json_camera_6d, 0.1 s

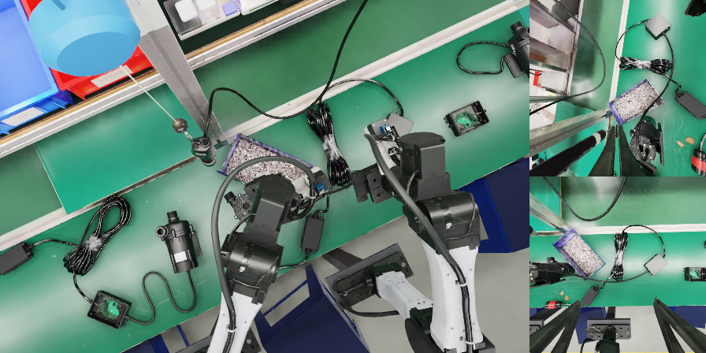R 219 -22 780, -19 -32 93, 91 -40 5, 92. L 29 4 781, 21 -52 83, 51 78 36, 3. Camera 1087, 0 -10 -100
{"right": {"position": [0.219, -0.022, 0.780], "rotation": [-0.357, -0.858, -0.370, 0.914, -0.402, 0.051], "gripper": 0.092}, "left": {"position": [0.029, 0.004, 0.781], "rotation": [0.837, -0.346, -0.423, 0.506, 0.783, 0.361], "gripper": 0.003}}

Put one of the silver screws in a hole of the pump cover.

{"right": {"position": [0.219, -0.022, 0.780], "rotation": [-0.357, -0.858, -0.370, 0.914, -0.402, 0.051], "gripper": 0.092}, "left": {"position": [0.040, 0.039, 0.765], "rotation": [0.738, -0.491, -0.462, 0.659, 0.669, 0.343], "gripper": 0.000}}
